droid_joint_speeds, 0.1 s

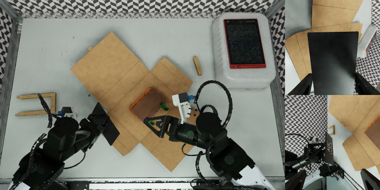R joints 36 63 40 -4 -31 66, 229 -34 204, 32 86 -41, 1 -43 -90, 91. L joints -29 55 41 -33 11 -80, 231 137 152, 48 -50 -73, 53 -50 69, 68. Camera 155 7 851, 25 -1 -97, -1 -100 1

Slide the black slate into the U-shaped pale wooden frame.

[-0.01, 0.02, -0.52, 1.16, -0.25, 0.77, 0.00, 0.04, -0.03, -0.40, 1.00, 0.33, -0.20, 0.42]
